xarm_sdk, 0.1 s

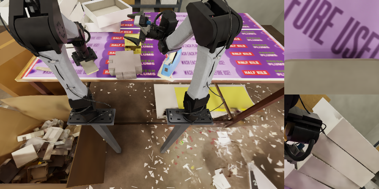R 342 60 262, 15 98 13, 69 -20 69, 92. L 344 329 46, 32 20 -93, 55 -83 2, 74. Camera -244 -1 557, 57 -1 -82, 0 -100 1
right.set_servo_cartesian([342.2, 60.5, 261.8, 79.4, -45.1, 178.5])
right.set_gripper_position(844)
left.set_servo_cartesian([344.2, 329.0, 46.3, 179.0, -22.2, 33.9])
left.set_gripper_position(684)

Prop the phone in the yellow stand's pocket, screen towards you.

right.set_servo_cartesian([342.2, 60.5, 261.8, 79.5, -45.1, 178.6])
right.set_gripper_position(850)
left.set_servo_cartesian([343.9, 303.9, 98.3, 168.6, -19.4, 38.6])
left.set_gripper_position(555)
